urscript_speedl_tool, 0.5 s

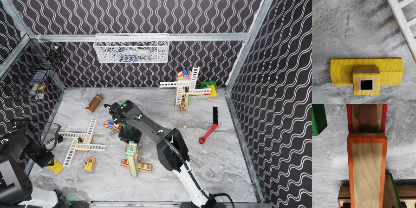R -126 805 390, 0 100 -10, 98 -2 -19, 45. L -535 840 310, 0 100 -1, 83 -1 -56, 45. Camera 914, -1 79 62, 100 1 0

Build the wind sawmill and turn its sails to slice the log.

speedl(in_tool([0.000, 0.000, 0.000, 0.00, 0.00, 0.00]), a=5) # right
rq_move(131) # right
speedl(in_tool([-0.002, 0.002, 0.037, 0.00, 0.00, 0.00]), a=5) # left
rq_move(132) # left
